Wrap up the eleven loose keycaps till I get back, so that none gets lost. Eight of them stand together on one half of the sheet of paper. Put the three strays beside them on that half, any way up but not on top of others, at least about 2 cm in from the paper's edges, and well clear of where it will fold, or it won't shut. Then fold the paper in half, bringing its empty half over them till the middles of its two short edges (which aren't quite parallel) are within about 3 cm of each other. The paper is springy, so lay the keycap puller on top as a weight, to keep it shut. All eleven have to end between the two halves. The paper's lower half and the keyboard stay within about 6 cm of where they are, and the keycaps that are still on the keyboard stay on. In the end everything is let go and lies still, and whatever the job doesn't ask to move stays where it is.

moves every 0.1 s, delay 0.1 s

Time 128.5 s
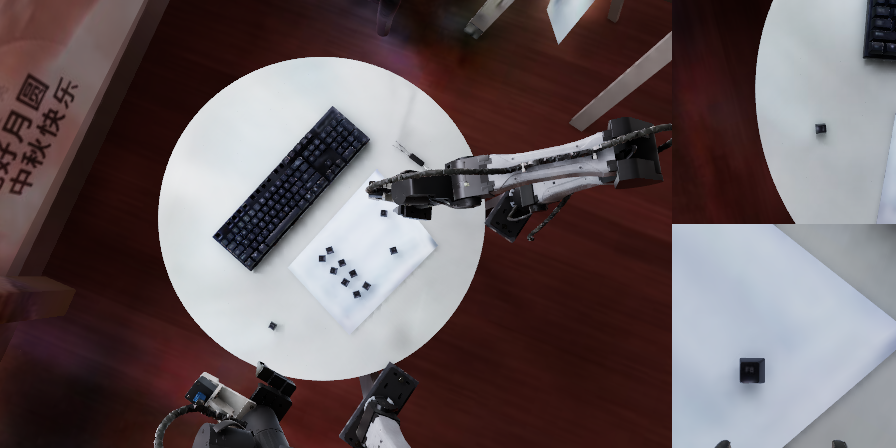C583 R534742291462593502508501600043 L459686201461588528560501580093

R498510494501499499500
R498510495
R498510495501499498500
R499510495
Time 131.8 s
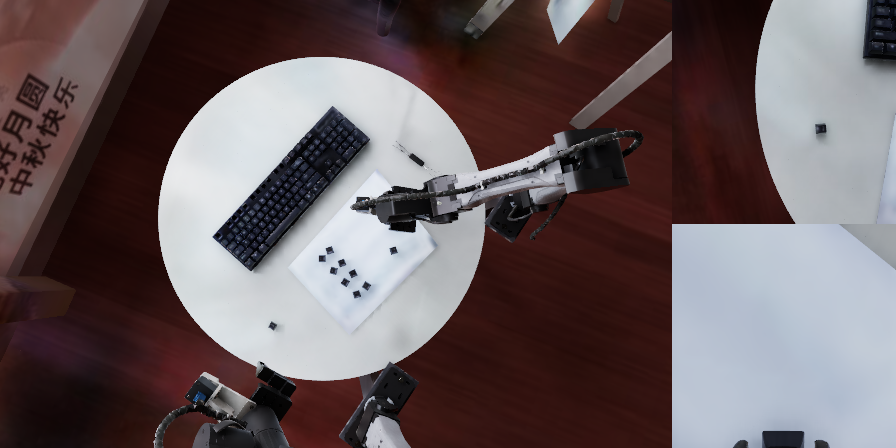C583 R528757285464593503509501600028 L459686201461588528560501580093

hold
hold
R500501500500500500473
R500501500500500500473
R500500500500500500486
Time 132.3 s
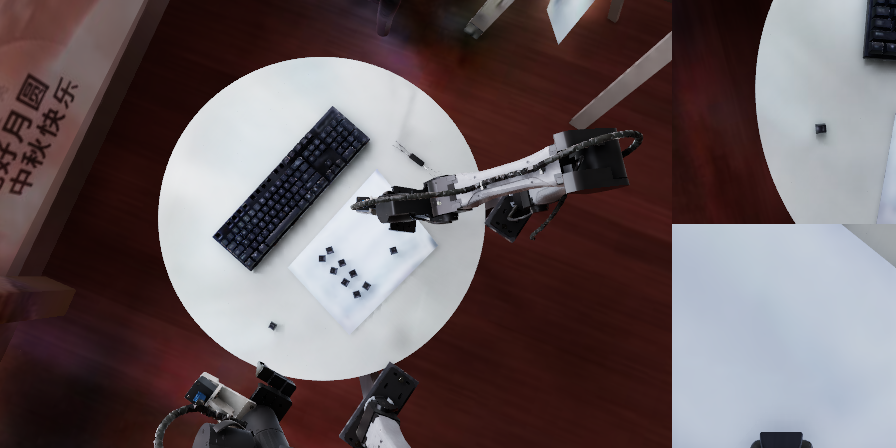C583 R528758285464593503509501600015 L459686201461588528560501580093

R500500500500500500486
R500500500500500500486
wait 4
R500487500500498500490 L501511502500499499495
R500475500500496500490 L502523505499499499495
R495464491500491500490 L503535508499498498489
R489455481499486502490 L502538509499497499491
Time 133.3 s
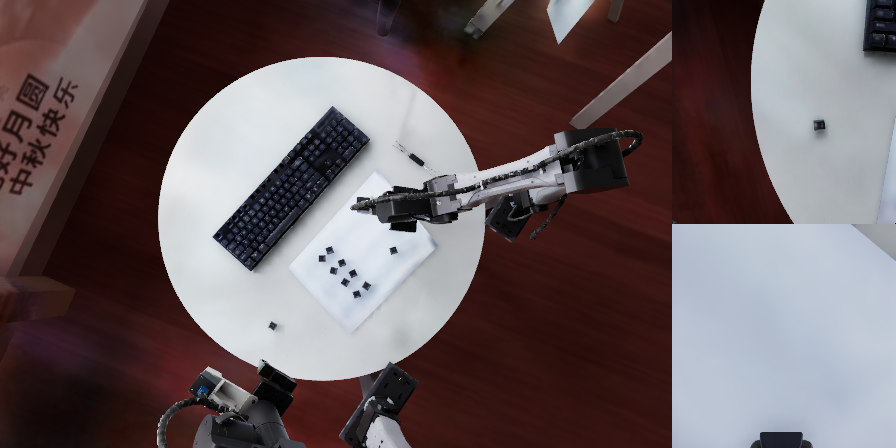C583 R529757286466594503508500600015 L460692202464589527561501580087

R486455475499484502490 L498533508500496501495
R486469467499483501490 L496531508501495502491
R486482461499484499490 L496529508501495503491
R484492458499484498490 L497531509501495503495
